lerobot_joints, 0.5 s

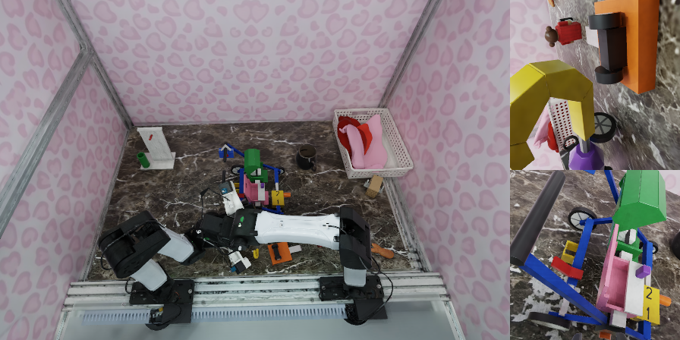R joints 77 106 89 -59 56 49, 217 43 208, 84 -4 -55, 17 -93 33, 21. L joints -49 89 12 53 28 107, 161 3 75, 18 -92 -35, 0 36 -93, 15. Camera -178 11 986, 55 -1 -83, -2 -100 0
{"right_j1.pos": 77.4, "right_j2.pos": 105.8, "right_j3.pos": 89.5, "right_j4.pos": -58.7, "right_j5.pos": 55.9, "right_j6.pos": 48.8, "right_grip.pos": 22, "left_j1.pos": -48.7, "left_j2.pos": 89.0, "left_j3.pos": 12.3, "left_j4.pos": 53.2, "left_j5.pos": 28.0, "left_j6.pos": 106.5, "left_grip.pos": 16}

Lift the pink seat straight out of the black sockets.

{"right_j1.pos": 74.0, "right_j2.pos": 114.1, "right_j3.pos": 104.1, "right_j4.pos": -73.6, "right_j5.pos": 51.7, "right_j6.pos": 64.8, "right_grip.pos": 21, "left_j1.pos": -48.7, "left_j2.pos": 89.0, "left_j3.pos": 12.3, "left_j4.pos": 53.2, "left_j5.pos": 28.0, "left_j6.pos": 106.5, "left_grip.pos": 0}
